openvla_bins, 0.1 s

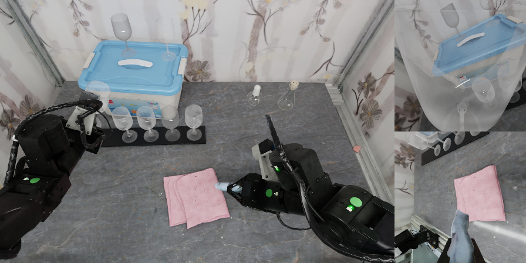R 87 135 556, -61 10 79, 76 35 54, 21. L -267 -40 618, 4 -61 79, 89 38 25, 7. Camera 712, -1 -58 -81

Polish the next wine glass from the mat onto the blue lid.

128 128 125 132 126 130 0 123 108 141 128 133 120 0
